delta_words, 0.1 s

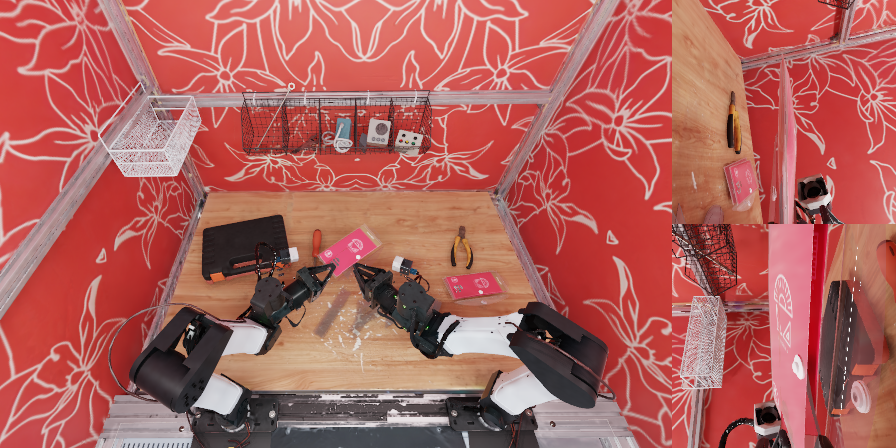R 53 697 424, -63 8 77, 5 100 -7, 22. L -20 703 432, 76 0 65, 14 -98 -16, 9. Camera 875, -1 77 64, 100 1 0

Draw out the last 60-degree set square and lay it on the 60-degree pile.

R left 9 down 11 near 4 tipnear 1 tipright 1 open 1 L right 0 tipaway 0 close 3
